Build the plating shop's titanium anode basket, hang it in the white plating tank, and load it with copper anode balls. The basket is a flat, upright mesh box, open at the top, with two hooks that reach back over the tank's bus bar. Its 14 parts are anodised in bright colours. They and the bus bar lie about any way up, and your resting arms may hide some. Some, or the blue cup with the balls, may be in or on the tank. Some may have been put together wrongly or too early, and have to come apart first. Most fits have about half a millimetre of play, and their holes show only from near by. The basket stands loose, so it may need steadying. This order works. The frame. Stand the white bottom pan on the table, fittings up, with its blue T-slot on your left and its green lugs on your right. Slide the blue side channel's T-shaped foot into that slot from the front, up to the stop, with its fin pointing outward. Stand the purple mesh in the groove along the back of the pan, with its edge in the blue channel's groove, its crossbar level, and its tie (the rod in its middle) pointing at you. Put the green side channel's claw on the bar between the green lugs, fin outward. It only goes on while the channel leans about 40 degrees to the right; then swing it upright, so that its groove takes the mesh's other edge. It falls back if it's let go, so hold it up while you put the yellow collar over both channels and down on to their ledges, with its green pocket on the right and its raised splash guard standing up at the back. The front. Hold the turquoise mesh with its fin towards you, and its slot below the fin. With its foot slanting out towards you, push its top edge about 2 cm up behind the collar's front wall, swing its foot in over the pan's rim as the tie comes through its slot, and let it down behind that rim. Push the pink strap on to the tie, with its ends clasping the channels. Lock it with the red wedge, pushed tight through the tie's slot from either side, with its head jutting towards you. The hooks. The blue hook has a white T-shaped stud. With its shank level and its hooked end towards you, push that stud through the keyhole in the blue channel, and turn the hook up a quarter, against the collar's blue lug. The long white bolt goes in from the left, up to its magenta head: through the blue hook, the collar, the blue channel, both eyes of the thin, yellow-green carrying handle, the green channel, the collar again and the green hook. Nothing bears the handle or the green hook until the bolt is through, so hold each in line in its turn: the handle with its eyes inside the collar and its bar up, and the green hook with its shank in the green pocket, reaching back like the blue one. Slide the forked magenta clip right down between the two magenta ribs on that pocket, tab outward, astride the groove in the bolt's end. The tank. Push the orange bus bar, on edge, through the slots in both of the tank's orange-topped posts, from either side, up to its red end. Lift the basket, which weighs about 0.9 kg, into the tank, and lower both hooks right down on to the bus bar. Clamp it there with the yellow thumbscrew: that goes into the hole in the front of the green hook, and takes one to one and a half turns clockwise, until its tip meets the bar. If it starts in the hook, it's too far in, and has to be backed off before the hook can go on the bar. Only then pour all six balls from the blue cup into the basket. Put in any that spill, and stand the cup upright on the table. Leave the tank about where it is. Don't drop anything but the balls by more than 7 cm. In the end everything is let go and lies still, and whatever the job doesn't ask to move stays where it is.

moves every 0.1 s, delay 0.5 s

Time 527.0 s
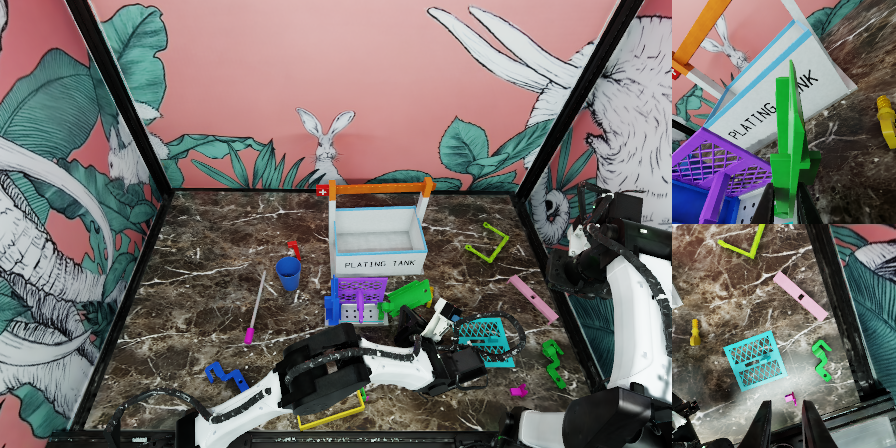C550 R611664349512594532593500464021 L543707361483519597576565500014

L497501501
L497502501
L498502501
L498502501
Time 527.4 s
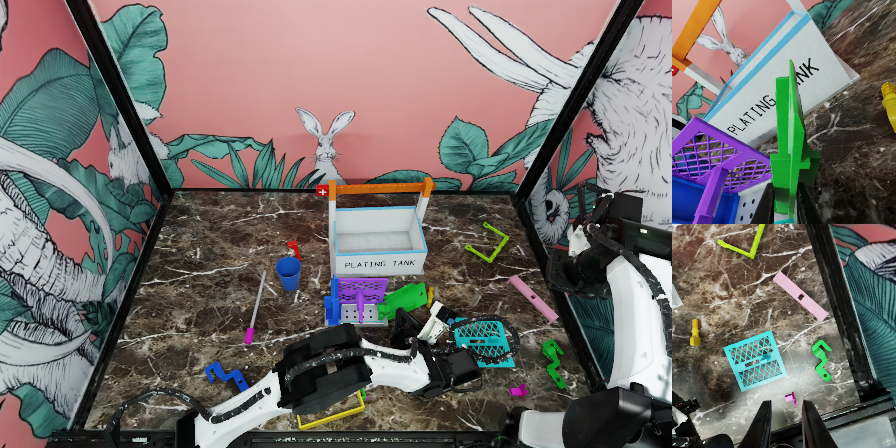C550 R611664349512594532593500464021 L541710360483519597574567500014

L498502501
L498502501
L498502501
L498502501
